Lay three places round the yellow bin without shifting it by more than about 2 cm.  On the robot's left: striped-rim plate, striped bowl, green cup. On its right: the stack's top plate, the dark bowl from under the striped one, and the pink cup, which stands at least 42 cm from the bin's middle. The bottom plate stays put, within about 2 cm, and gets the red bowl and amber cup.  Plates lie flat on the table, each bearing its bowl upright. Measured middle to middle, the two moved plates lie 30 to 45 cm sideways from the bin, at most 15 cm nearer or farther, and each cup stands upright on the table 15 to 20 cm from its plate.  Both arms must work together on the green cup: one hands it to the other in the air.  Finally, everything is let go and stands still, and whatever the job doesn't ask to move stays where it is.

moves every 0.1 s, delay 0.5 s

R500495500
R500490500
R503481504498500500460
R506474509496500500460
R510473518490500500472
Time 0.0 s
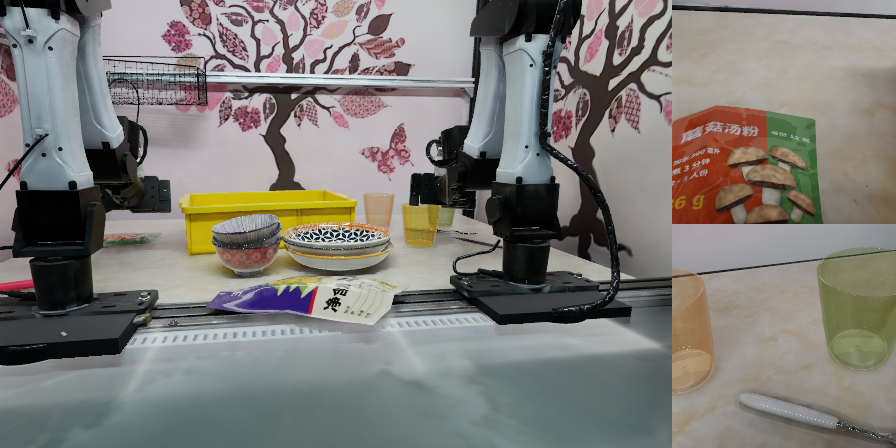C511 R555528489495527596600507503093 L395530468474538589596503527093

R514478523484500500492
R518493525477499500500
R519505525472498500500
R520513524469497500500
R519517523467496500500
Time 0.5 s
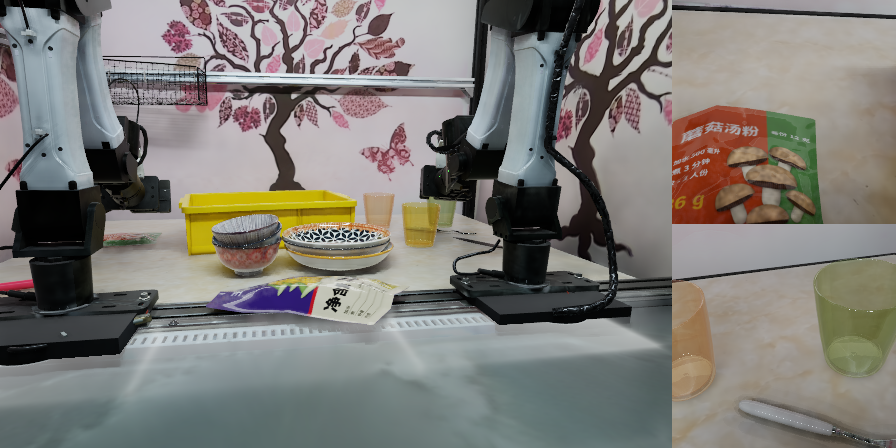C511 R557523490496529596600507502052 L395530468474538589596503527093

R519517521466496501500
R518513519467496501500
R518511517468496501500
R516512512470497501500
R511513504475497502500
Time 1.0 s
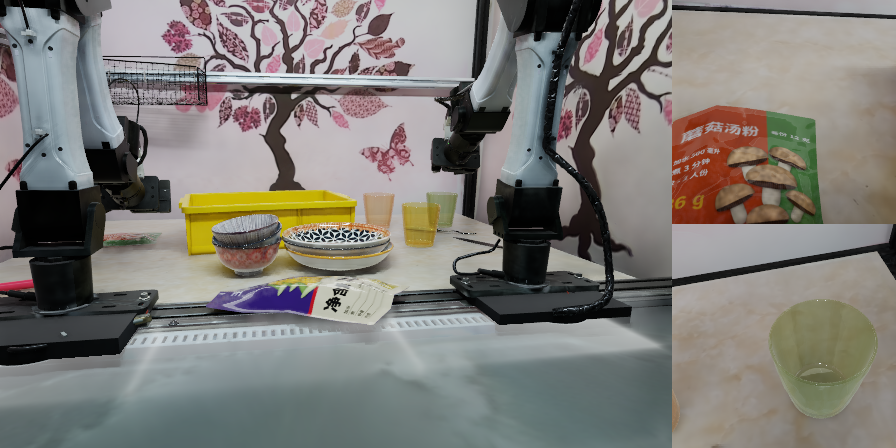C511 R566514505498549587600508498046 L395530468474538589596503527093

R509513499477497502500
R507511498480497502500
R508507501483498501500
R506505500485498501500
R504505496488499502500
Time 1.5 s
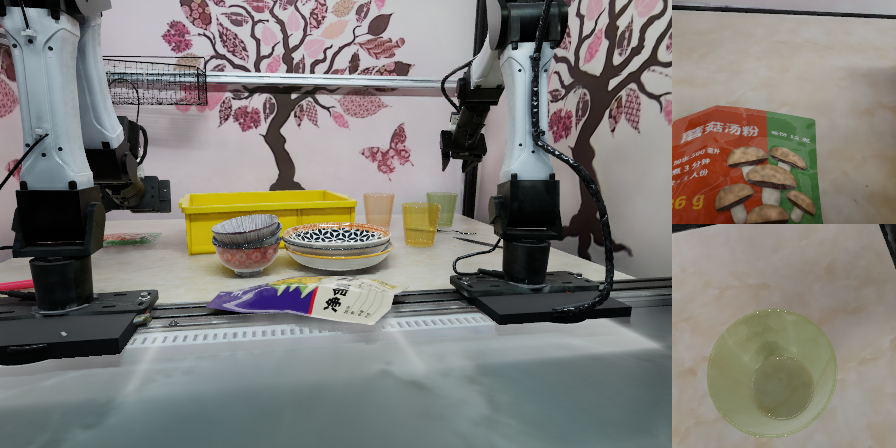C511 R575514519497574568600507497046 L395530468474538589596503527093

R504505496489499502500
R504505496490499502500
R505504500490499501500
R505503501491499501500
R504504499491499501500
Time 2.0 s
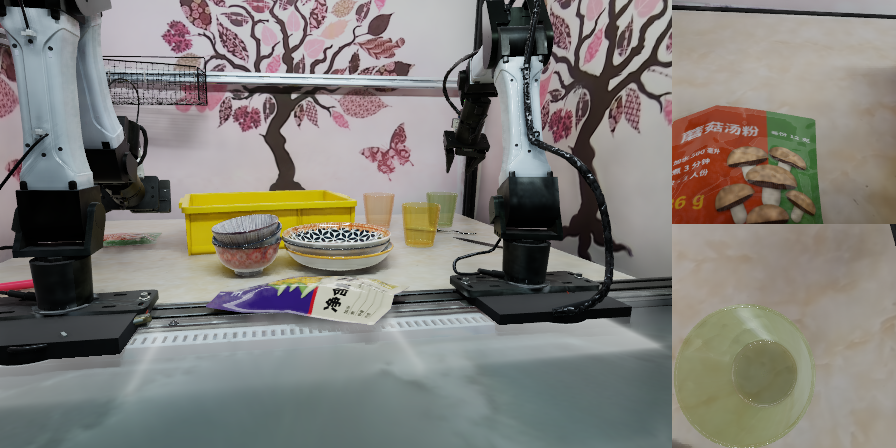C511 R578516522496585553600507497046 L395530468474538589596503527093

R503504495493499501500
R502505493494499501500
R501504493495499501500
R501503495496499501500
R501502497
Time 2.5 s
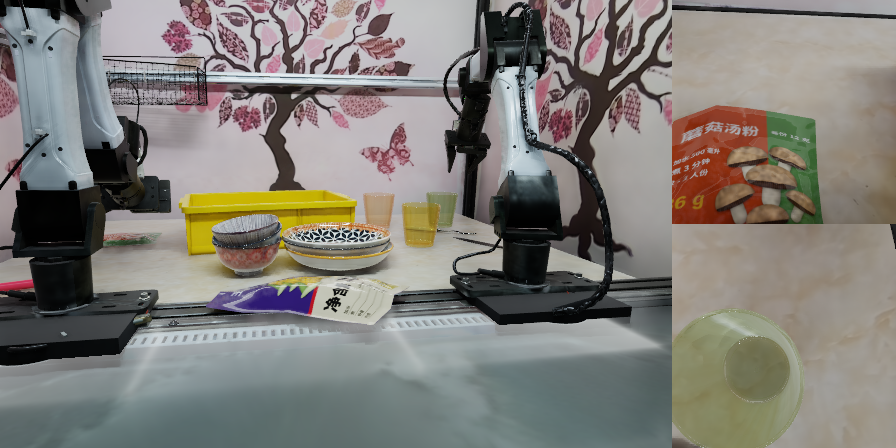C511 R580516525495589546600507496046 L395530468474538589596503527093

R501503498
R501503498
R501503498
R501502498
R501502498
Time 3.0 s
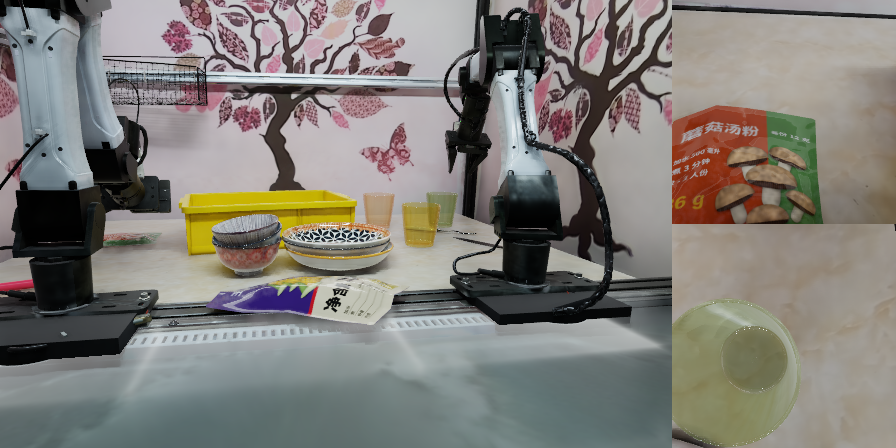C511 R580516524495590543600507496046 L395530468474538589596503527093

R501502498
R501502498
R501502499
R501502499
R501502499
R501502498
R501502498
R501502498
R501502498
R501502499
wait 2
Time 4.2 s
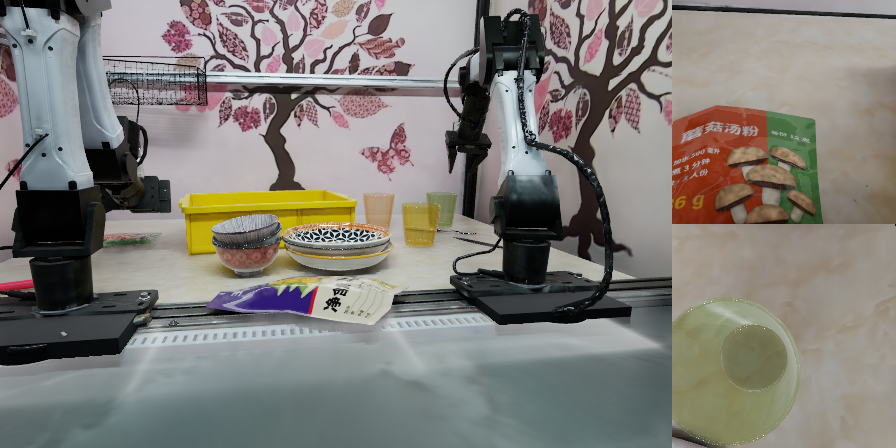C511 R580517524495591542600507496046 L395530468474538589596503527093

R500504503
R500507507
R501514515
R501519520
R500523523
R500524521
R498516513
R498513508
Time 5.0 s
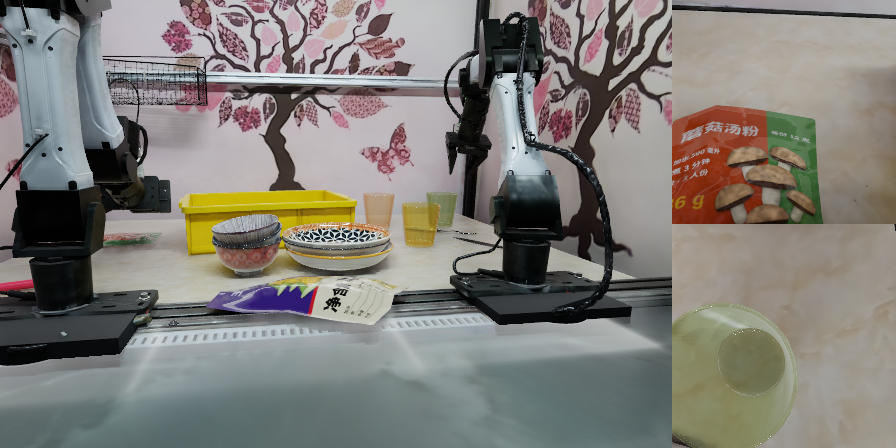C511 R581518525495591542600507496046 L395530468474538589596503527093

R497511507
R498507506
R497512505
R497515503
R497516502
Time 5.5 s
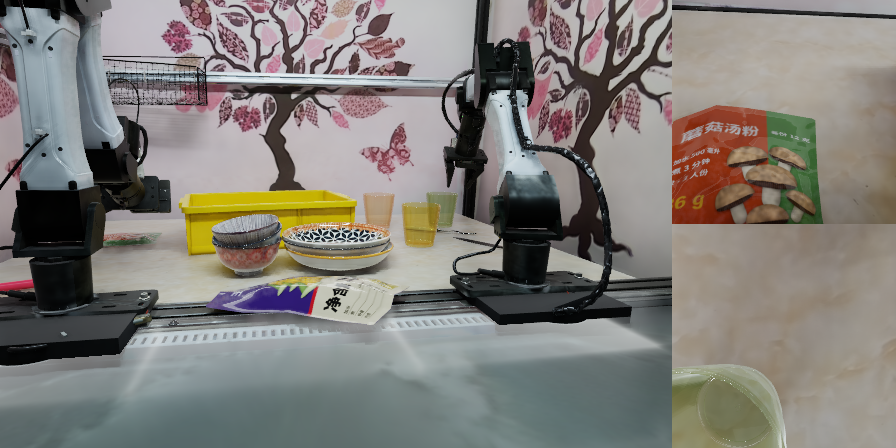C511 R582527533495592540600507496046 L395530468474538589596503527093

R497516501
R497515502
R497516501
R497517500
R497516500
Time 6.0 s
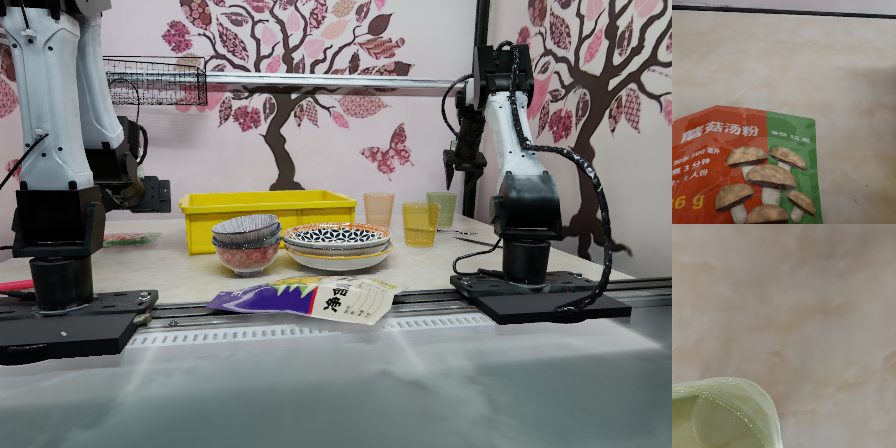C511 R582529534495591541600507496046 L395530468474538589596503527093

R497513500
R497511500
R497510500
R497508500
R497509499
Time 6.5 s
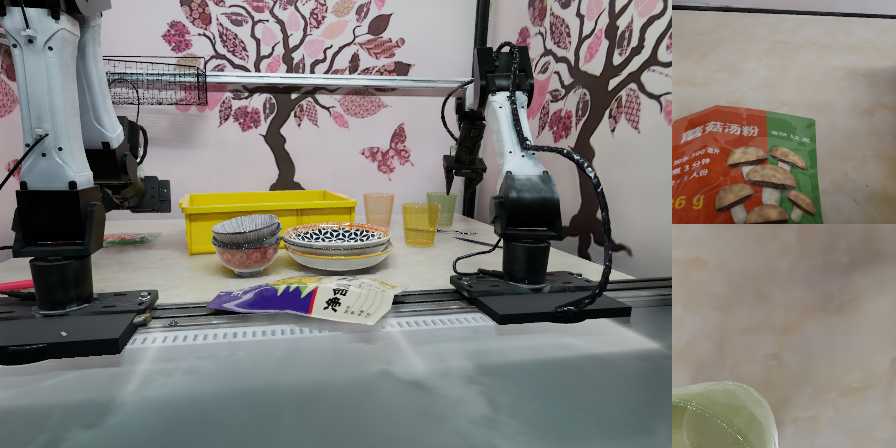C511 R582532534495591541600507496046 L395530468474538589596503527093

R497508499
R497508499
R496509499
R496509499
R497508499
R497508499
R497509499
R497508499
R497508499
R496509499
R497508499
R497508499
R497509499
R497508499
R497509499
R497508499
R496509499
R496508499
R497508499
R497509499
R497508499
R497508499
R497509499
R497508499
R497508499
R497508499
R496508499
R496508499
R497508499
R498507499
R498507498
R498507498
R498507498
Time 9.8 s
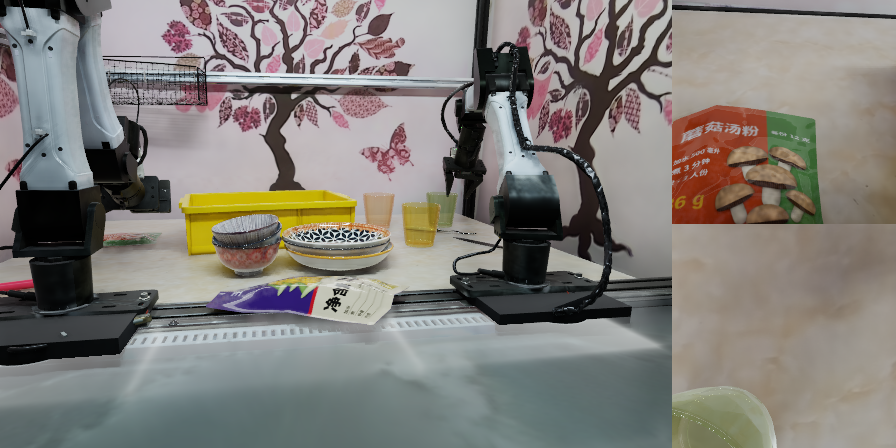C511 R582533535495591541600507496046 L395530468474538589596503527093

R498505499
R498505499
R498505499
R498505499
R497505499
R498505499
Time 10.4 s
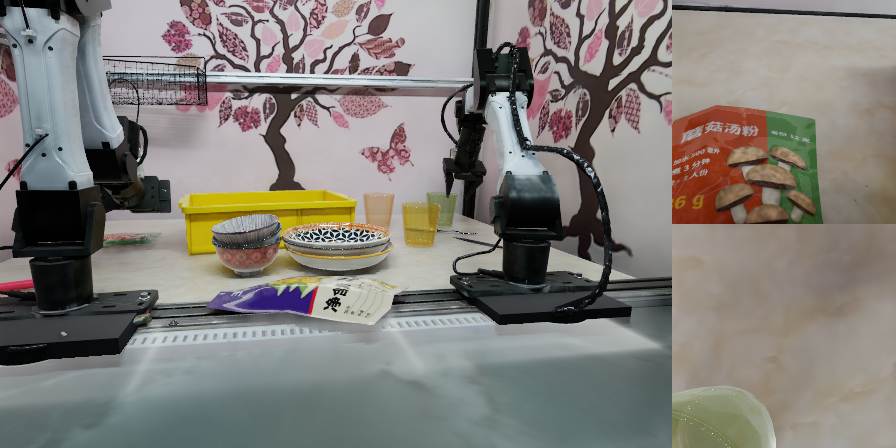C511 R582534534495591541600507496046 L395530468474538589596503527093

R499505499
R499503499
R499503499
R499503499
R499503499
R499503499
R499503499
R499503499
R499502499
R499502500
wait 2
R499501500500500500460
R499501500500500500460
R499501500500500500474
R500501499500500500495
R499501499500500500495
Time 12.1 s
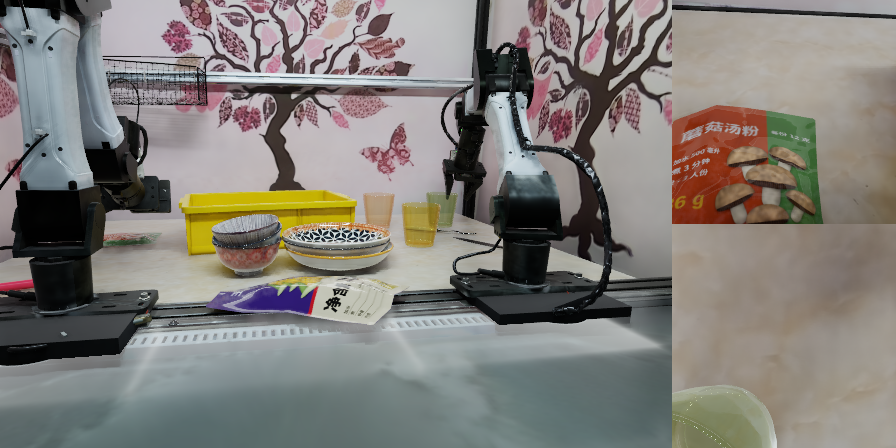C511 R582535534495591541600508496046 L395530468474538589596503527093

hold
hold
hold
R500495498
R500489498
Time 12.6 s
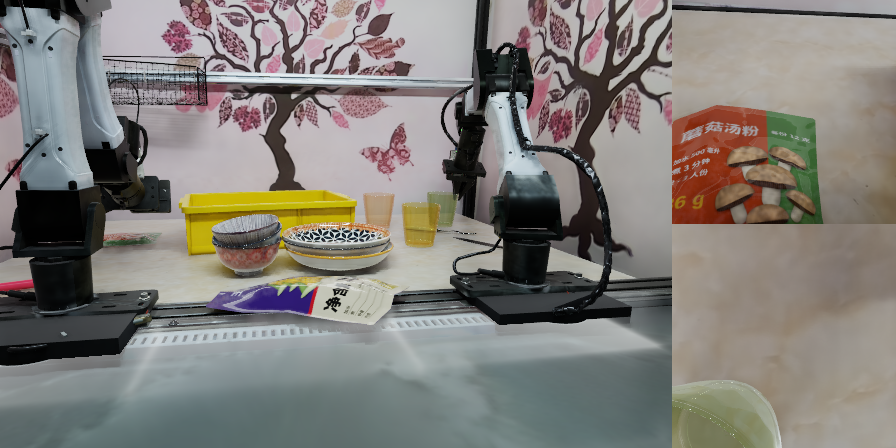C511 R582535534494591541600508496005 L395530468474538589596503527093

R498475497499497500496 L500494500500502500500
R496461496499495500496 L500488500501503500500
R488446493501490500496 L502472500502507500500
R480440488501487500496 L502456501503510500500
R466445477499483500496 L511446503504515500500
R454445470499481500496 L521445504504519500500
R451449468499481500496 L533464502501519500500
R455446468501483501496 L539480500499518500500
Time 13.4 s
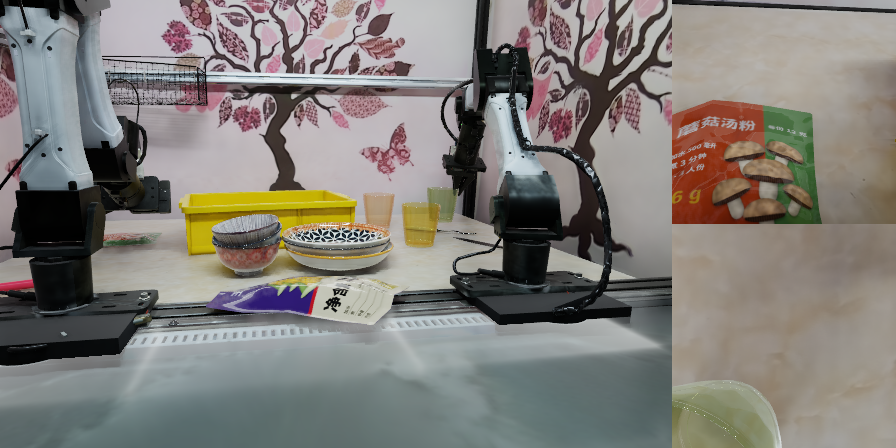C511 R582530535494591541600508498005 L395530467476539589597502525093

R461444471503485501496 L542489499498517500500
R476451479505490501496 L532490501499512500500
R476452480505491500496 L533485502502511500500
R473453479506490500496 L537482503504511500500
R466451475505488500496 L546481503506513500500
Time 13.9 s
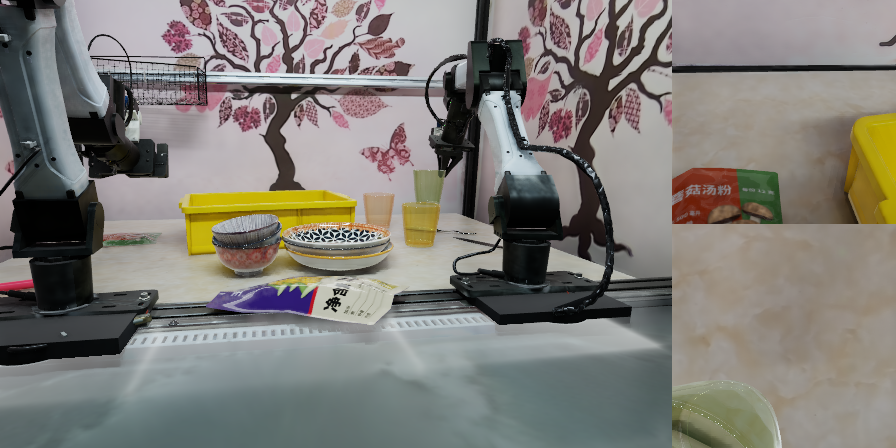C511 R568518529486593535598508517005 L400512468490532594599501511093

R473454479506490501496 L533481503506509500500
R473454478506490501496 L531482503506508500500
R473456477506490501496 L534481503506509499500
R468456475506488501496 L544480503507511499500
R475459479506490501496 L532480504507508499500
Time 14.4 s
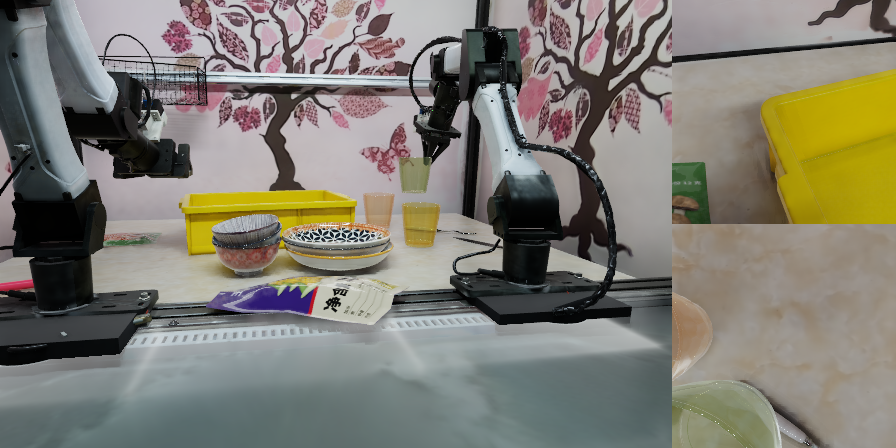C511 R557510523481593533595509529005 L414513467506536593600500494093

R472462477505490501496 L530478505508507499500
R471466476505490501496 L532477507508507498500
R466468473505488501496 L542477507508509498500
R474470477505491501496 L532478508507507498500
R473476475503490501496 L531477508508506498500
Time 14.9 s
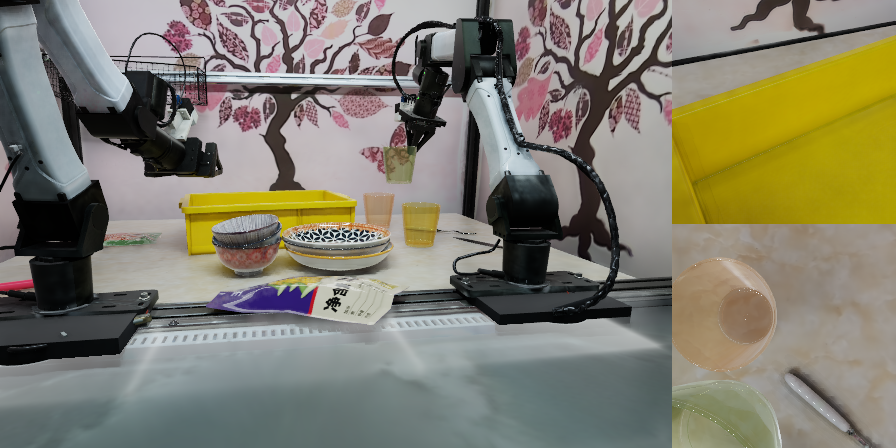C511 R545504517477592531591509541005 L431512466521535591597500478093

R472483475502490501496 L534476508508507497500
R467488472501489501496 L543476508508509497500
R475486477502491502496 L533477508508507497500
R472482479505490502496 L532476508508507497500
R471481481506490503496 L535476507508507496500
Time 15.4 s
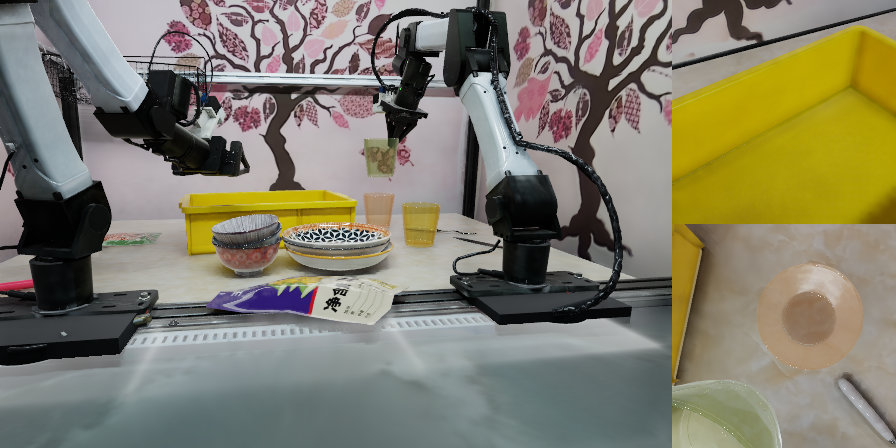C511 R532499510473592529585508553005 L444511465532534588594500466093

R466482478506489503496 L546475507508510496500
R472481483506491503496 L535476507508507496500
R473482483506491503496 L531476507508507496500
R477482485506492503496 L529477506508506496500
R479482485505493503496 L532477506507507496500
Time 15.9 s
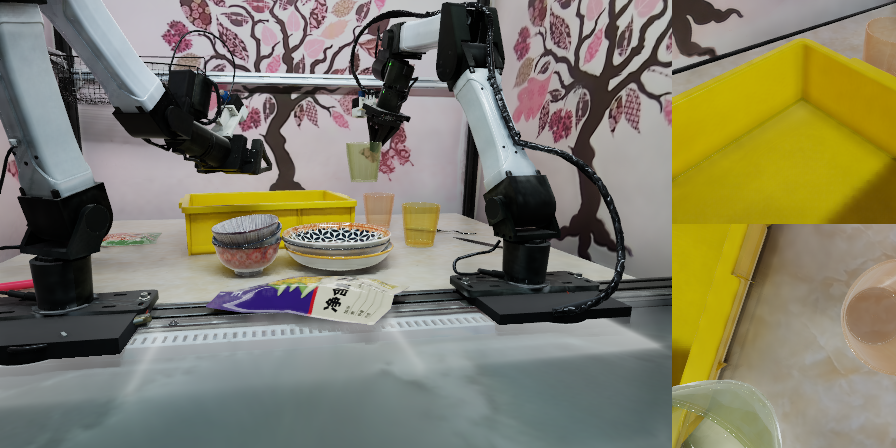C511 R521502503471593522578510562005 L457510466542532585590500455093

R480481486505493503496 L531478505507507496500
R484480488505494503496 L523478505507505496500
R488481490505495503496 L520479505506504497500
R491482491505496503496 L518480505506504497500
R491482491505496503496 L517480505506504497500
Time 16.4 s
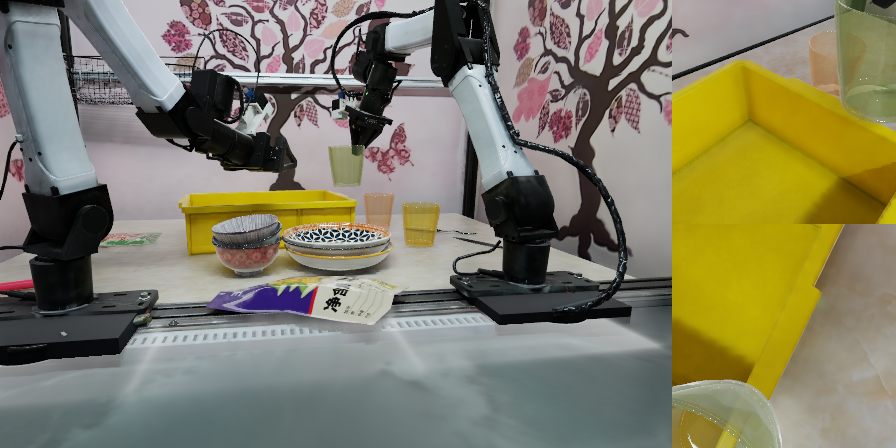C511 R509504497469593519571510570005 L470508466552530580584500446093

R491480491505496503496 L516482504505504497500
R491478492505496503496 L516483503505504497500
R492478492505496503496 L517482503506504497500
R493479492505496503496 L517482503506504497500
R495479494505497503496 L513482504505503497500
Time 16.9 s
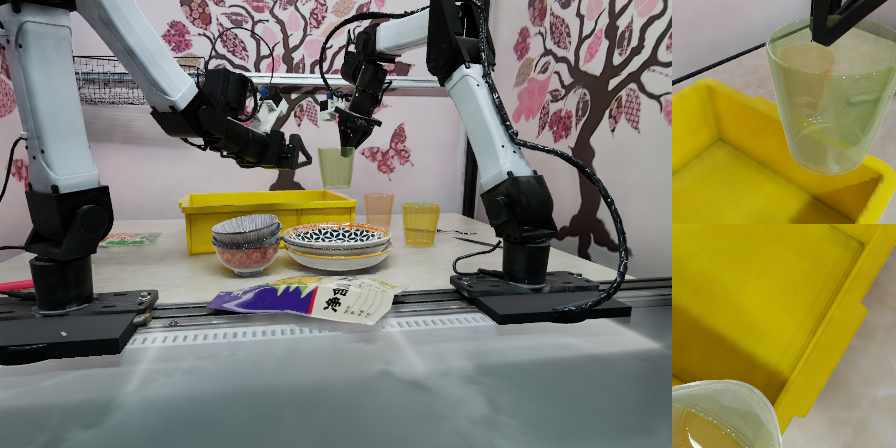C511 R504505494467593518567509574005 L477507466556528578581500441093

R497479495505498503496 L510481504506503497500
R499479495504499503496 L508481504505502497500
R500479495504499503496 L507483504505502497500
R500479495504499503496 L507483504505502497500
R500479495504499503496 L507483503505502497500
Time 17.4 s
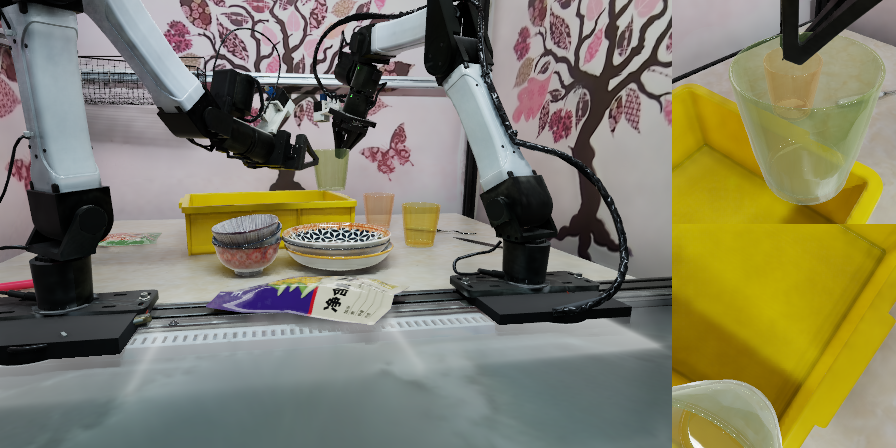C511 R500506492467593517564509576005 L481507466558528576579500439093

R500479495504499503496 L507483504505502497500
R500479495504499503496 L507483504505501497500
R500481495504499503496 L507483504505501497500
R499487496502499502496 L506483504505501497500
R499496498 L507483504505502497500
R499502500 L507483504505502497500
R499503500 L507483504505501497500
